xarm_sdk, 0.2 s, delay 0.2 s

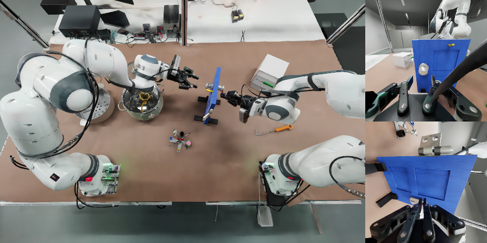R 373 -202 214, 53 78 -33, 7 35 93, 5. L 463 -57 205, -20 -94 -28, -98 21 0, 56. Camera -51 22 935, 35 1 -94, 0 -100 -1
right.set_servo_cartesian([372.7, -201.5, 214.0, 109.7, 7.6, 148.8])
right.set_gripper_position(52)
left.set_servo_cartesian([462.6, -56.5, 205.1, 179.7, -73.9, -101.7])
left.set_gripper_position(551)

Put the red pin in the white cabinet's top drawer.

right.set_servo_cartesian([367.0, -211.1, 223.5, 108.9, 6.7, 149.2])
right.set_gripper_position(3)
left.set_servo_cartesian([462.5, -56.5, 205.0, 179.6, -73.9, -101.6])
left.set_gripper_position(556)
